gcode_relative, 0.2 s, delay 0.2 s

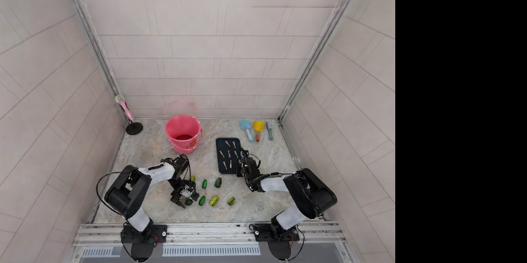R 342 -203 21, 76 4 -65, -5 100 0, 27. L 147 105 26, -34 -44 -83, 80 -60 -1, 88. Camera -127 66 892, 65 -1 -76, -1 -100 0

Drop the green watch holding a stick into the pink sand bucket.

T1 G91 G1 X0.0 Y0.0 Z0.0 A0.0 B0.0 C0.0 S5.7
T2 G91 G1 X0.0 Y-1.0 Z1.0 A0.0 B0.0 C0.0 S67.7
